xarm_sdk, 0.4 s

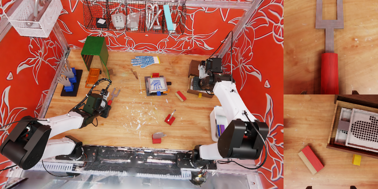R 366 -307 169, 50 0 -87, 1 -100 1, 40. L 268 200 29, 62 -19 -76, -30 -95 0, 47. Camera -118 -13 857, 50 1 -86, 6 -100 2
right.set_servo_cartesian([365.7, -306.9, 168.7, 179.7, -29.9, 0.6])
right.set_gripper_position(368)
left.set_servo_cartesian([267.6, 199.9, 28.8, 179.8, -40.5, -17.2])
left.set_gripper_position(436)

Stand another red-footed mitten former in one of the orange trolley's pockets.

right.set_servo_cartesian([365.7, -306.9, 168.6, 179.6, -29.9, 0.5])
right.set_gripper_position(369)
left.set_servo_cartesian([253.6, 152.5, 84.9, 182.1, -35.7, -39.1])
left.set_gripper_position(849)
